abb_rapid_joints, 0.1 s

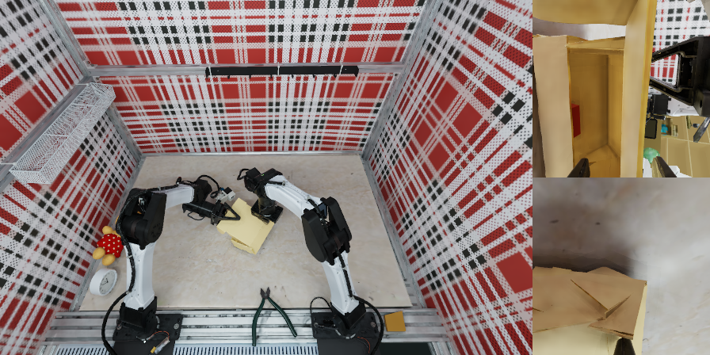R joints 35 122 101 -70 0 65, 329 -69 72, -1 0 -100, -51 -86 0, 0. L joints -15 127 83 -51 76 9, 332 51 79, -27 -93 -24, -12 -22 97, 44. Camera -120 -68 875, 64 0 -77, -1 -100 -1
T_ROB_R: MoveAbsJ [35.4,121.6,101.3,-70.4,-0.4,65.4], vmax, fine, tool0;
T_ROB_R: g_MoveTo 0.0;
T_ROB_L: MoveAbsJ [-14.6,127.2,82.9,-51.4,75.8,9.2], vmax, fine, tool0;
T_ROB_L: g_MoveTo 43.7;

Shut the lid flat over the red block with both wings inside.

T_ROB_L: MoveAbsJ [-14.4,127.3,83.2,-52.9,75.9,10.6], vmax, fine, tool0;
T_ROB_L: g_MoveTo 44.8;
